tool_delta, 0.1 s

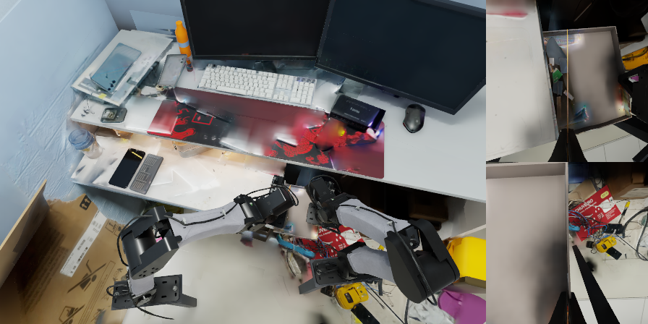R 251 948 301, 9 97 22, 97 -4 -25, 2. L 95 866 297, 38 86 34, 89 -25 -38, 1. Camera 936, -2 87 49, 100 2 0

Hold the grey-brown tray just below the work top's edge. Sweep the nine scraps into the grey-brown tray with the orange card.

R504495500502501501498 L527458456514512488499
